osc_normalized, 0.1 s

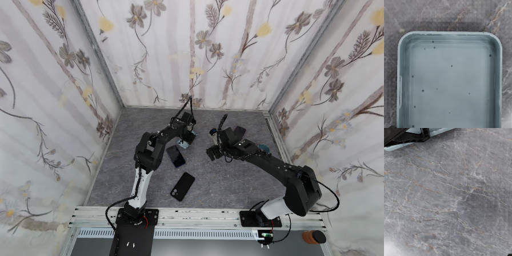R 325 -80 129, 45 31 -84, 57 -82 0, 95. L 457 77 31, 31 -20 -93, -55 -84 0, 76. Camera -109 72 891, 60 -3 -80, 1 -100 4

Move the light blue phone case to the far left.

[0.000, 0.000, 0.000, 0.000, 0.000, 0.000, -1.00, -0.048, 0.168, 0.010, -0.002, 0.001, 0.177, -0.45]
